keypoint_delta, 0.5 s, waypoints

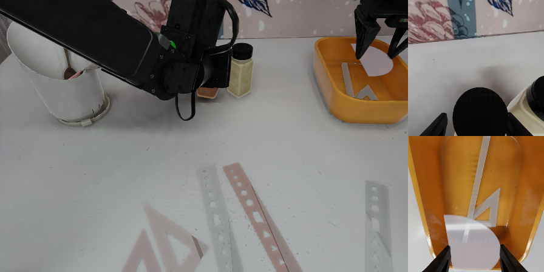R 307 248 452, -1 100 5, 100 1 -6, 55. L -6 281 478, 15 46 88, 99 0 -17, 61. Camera 360, -2 71 70, 100 3 0

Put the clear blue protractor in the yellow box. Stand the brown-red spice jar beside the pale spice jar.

R507549498540500498458499503 L498449484506493503497495504
